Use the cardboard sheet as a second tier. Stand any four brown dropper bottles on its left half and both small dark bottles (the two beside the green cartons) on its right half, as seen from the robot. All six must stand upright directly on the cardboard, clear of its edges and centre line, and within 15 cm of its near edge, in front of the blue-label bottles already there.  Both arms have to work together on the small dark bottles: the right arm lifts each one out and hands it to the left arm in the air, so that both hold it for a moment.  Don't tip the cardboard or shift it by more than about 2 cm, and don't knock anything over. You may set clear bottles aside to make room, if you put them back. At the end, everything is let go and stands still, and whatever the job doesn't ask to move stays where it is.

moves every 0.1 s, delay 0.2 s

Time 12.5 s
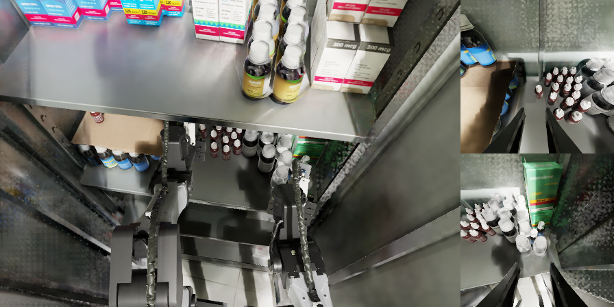C560 R543671323531550581594496466046 L478676366516546587598502481032

R510507519509501499500 L518522501501504498500
R508507515506501499500 L508508502
R507507511504500499500 L505495503505501499500
R504501508504500499500 L504487503506501499500
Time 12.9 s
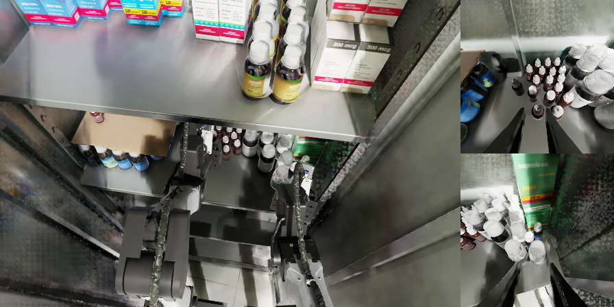C560 R547678328534547581593498462046 L488686365524548584596499474032

R503498505503499499500 L504488502505501499500
R501495504503499499500 L504490501504501499500
R501496503503499499500 L504491501503501499500
R501496502 L503492501503500499500
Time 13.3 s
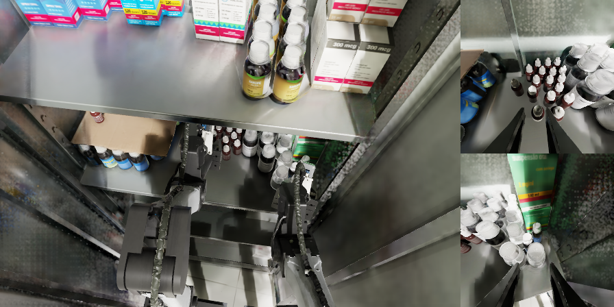C560 R548680330535546582592499462046 L488686365524547585596499473032

R501497502 L502493501
R501498501 L501494500
L500495500
L499495500
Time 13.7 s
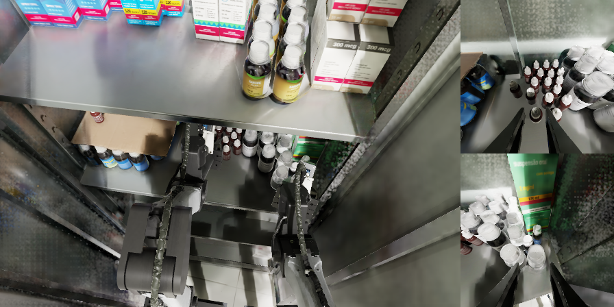C560 R548679330534545583592499462046 L489685365525545586596499473032

L499495500
L499496500
L499498500
hold
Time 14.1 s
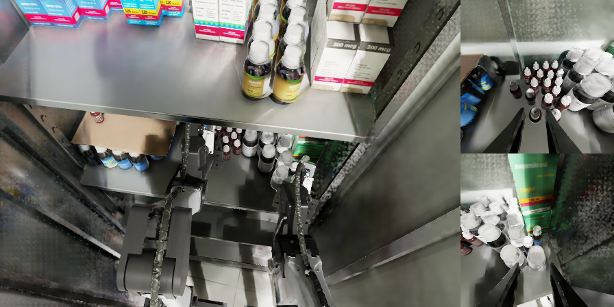C560 R549679331534544583593499462046 L489684365525544586596499473032

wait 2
R501501506501500500500 L500507504502500500500
R503503512503500500500 L501513508504500500500
R504506514 L501524509502500500500
R505507514 L501535508499500501500
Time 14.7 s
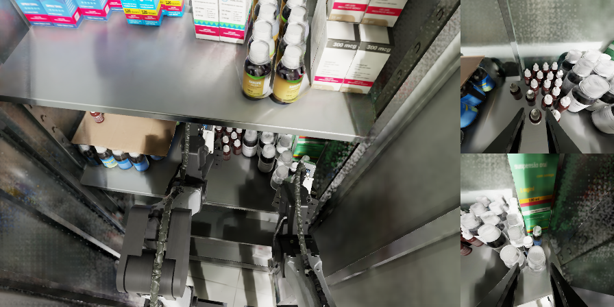C560 R549680331534544583593499462046 L489683366525542587596499473032

R505505513503499499500 L501534505497500501500
R504505513 L501528503497501501500
R504506513 L500517502
R503506513 L500512502
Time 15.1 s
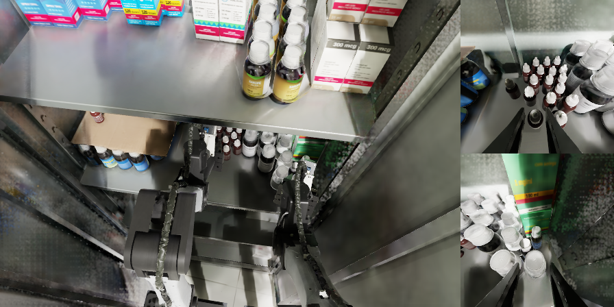C560 R551684335535544583592499462046 L489691368525543587596499473032

R504507511501500500500 L499510501
R503507509500500500500 L499511501
R502503507 L499512501
R501498506 L499512500
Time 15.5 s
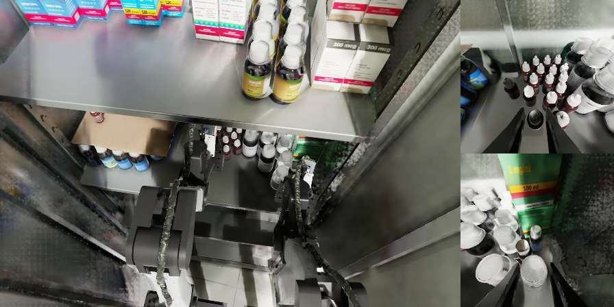C560 R552689337535545582592498462046 L489692368525543587596499473032

R500494506 L499510500
R500494505 L499505500
R500495505501500500494 L499502501500500500494
R500495505501500500494 L499500501501500500494
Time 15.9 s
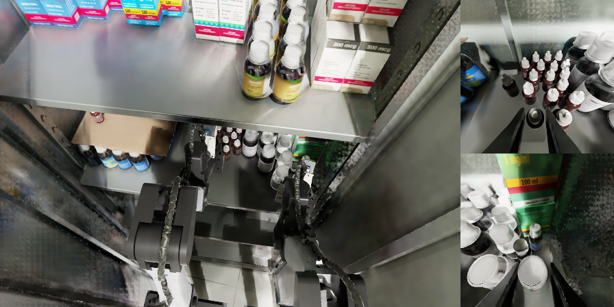C560 R552690338535545582592498462046 L489694368525544586596499473032

R500495504501500500488 L499500501500500500488
R500496504501500500488 L500500500500500500488
R500498502500500500488 L500500500500500500488
R500497502501500500488 L500499500500500500490
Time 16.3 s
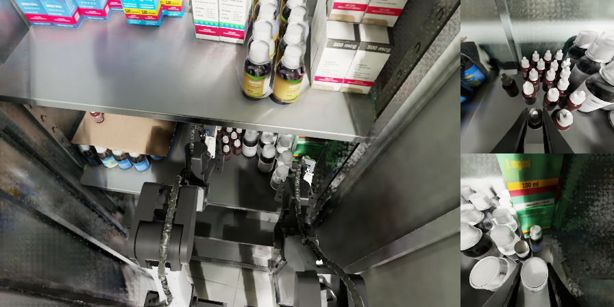C560 R552689338535545583593498462037 L489695368525544586596499472021

R500497502501500500494 L500500500500500500494
R500498501501500500494 L500500500500500500494
R500498501501500500494 L500500500500500500494
R500498501501500500504 L500499500500500500504
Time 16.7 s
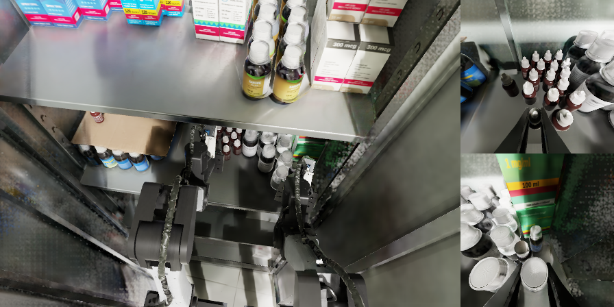C560 R552689338535545582593498462036 L489695368525544586596499472018

R500498501
R500498501
R500498501
R500498501
R500498501
R500498501
R500498501
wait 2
R500497499499500500500 L497495497498499501500
R500495498498501500500 L495491494495499502500
R500492496497501499500 L484481487494497503500
R500490494497502498500 L475472483494495503500
R502489489497504496500 L463455485497490501500
R502491485495505494500 L456447485497487499500
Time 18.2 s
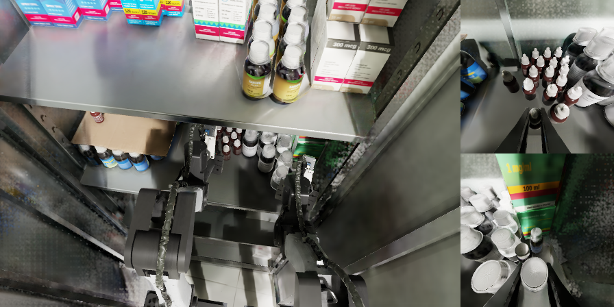C560 R552688339535545582592498462036 L488692365524548584596499473018

R500495480493506491500 L455439495500484497500
R499496477492506489500 L454431505503483497500
R497498472492507489500 L448440515504480498500
R496499467492508490500 L441454518503479499500
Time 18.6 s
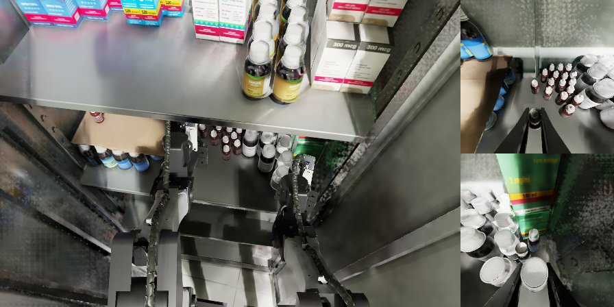C560 R552684336540545580591493459036 L475673363514546588599500485018

R484502468496506499500 L431477520500476499500
R473506470499503507500 L425494522498475499500
R458507481500494512500 L422507523496475498500
R449505492501486513500 L421510522495475498500
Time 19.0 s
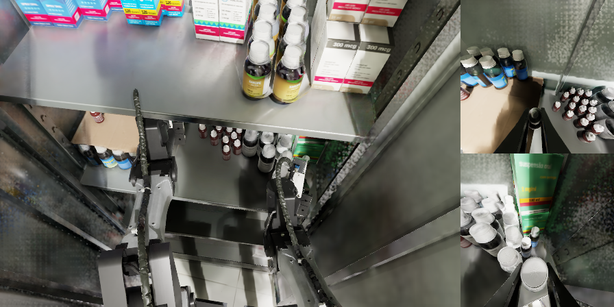C560 R545679331542543580590489458036 L454657371492540591600500509018

R447504508500480509500 L425503521497476498500
R446502521500476505500 L428497521500478499500
R454501534501477502500 L439495517501482499500
R459496543503477500500 L448497514501485499500
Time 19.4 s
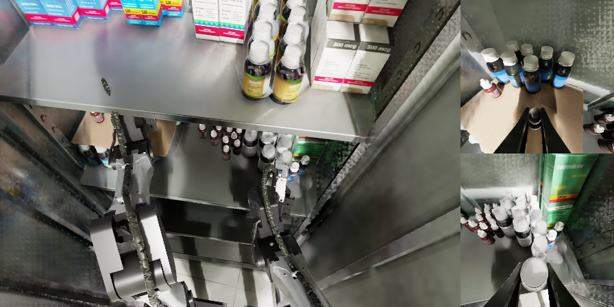C560 R531679331526545586596498472036 L433660377473545585596500530018

R469495544505481499500 L463501510502489499500
R477496541506485499500 L474505509502492500500
R487502528505490499500 L485511505502495500500
R493508516503495499500 L489511505502496500500
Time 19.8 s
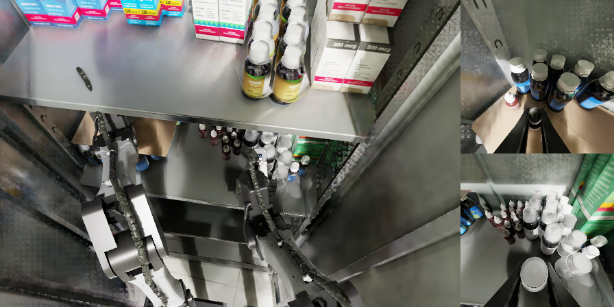C560 R517681345506545589600499494036 L418661381462545581590500543018

R497511506502497500500 L492508503503497500500
R498512502 L493510501502497499500
R500513499500499500500 L493510500501497499500
R501516495498499499500 L493509499501497499500
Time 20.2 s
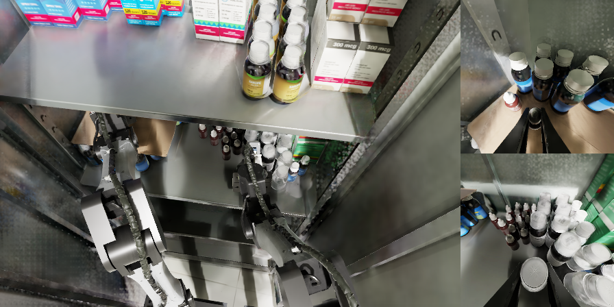C560 R516684349503544590600499497036 L417664382461545581590500543018

R502516494497499499500 L493507499501497499500
R502514493497499498500 L494506499501497499500
R503512493 L494505500501497499500
R503511493 L494505500501497499500
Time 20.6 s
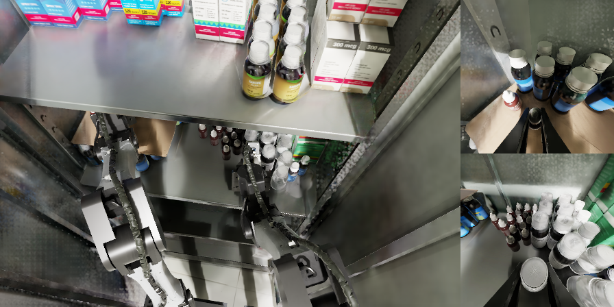C560 R515685350502543590600500498036 L417665382461545580590500543018

R503511493 L495505499
R503511493 L496504499
R502510494498500499528 L498502500500499500528
R501506497499500500528 L500499501501500500528
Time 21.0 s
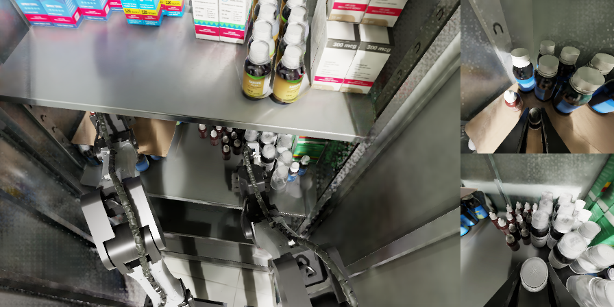C560 R515686349502543590600499499036 L416666382460545580589499545018

R500504498499500500517 L500499500500500500517
R501506498
R501507497497500500500
R501507497
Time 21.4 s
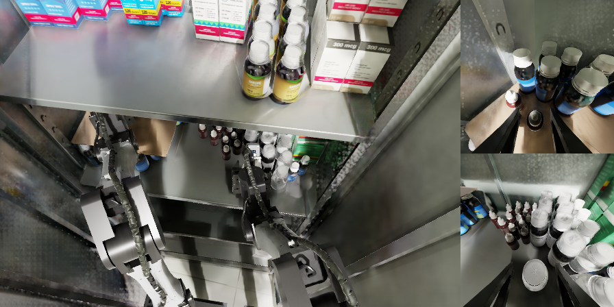C560 R516686349502542591600499499063 L415666382459544580589499546045

R500506497
R500505498
R500504498
R500503499
